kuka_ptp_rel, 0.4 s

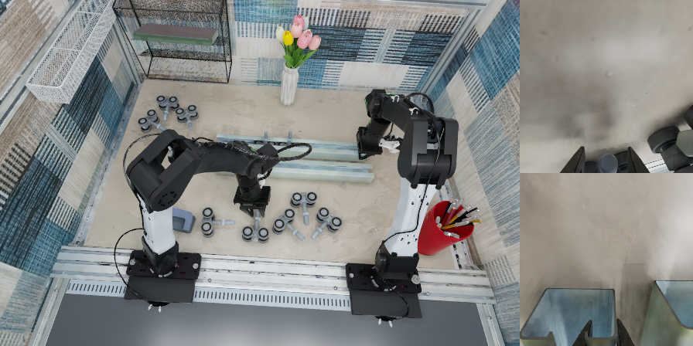R joints 2 123 92 -59 0 92, 405 -291 30, -1 0 -100, -100 1 1, 17. L joints -45 104 61 -48 20 -39, 167 53 26, -28 -21 -94, -6 -97 24, 31. Camera -191 41 877, 51 1 -86, 6 -100 2

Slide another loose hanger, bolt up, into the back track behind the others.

R: GRIP(6.4)
L: PTP_REL {A1 -0.06, A2 -0.02, A3 -0.14, A4 0.16, A5 0.00, A6 -0.14}
L: GRIP(30.2)
